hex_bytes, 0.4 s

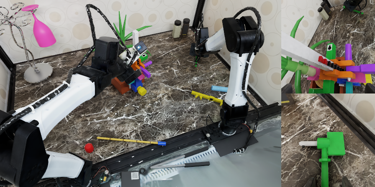R 335 705 880, 20 64 74, 97 -2 -25, 37. L -39 482 545, 40 45 80, 59 54 -60, 94. Camera 730, 0 78 62, 100 0 0

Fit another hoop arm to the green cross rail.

7F58048778067FF8039E9800800800800800800002
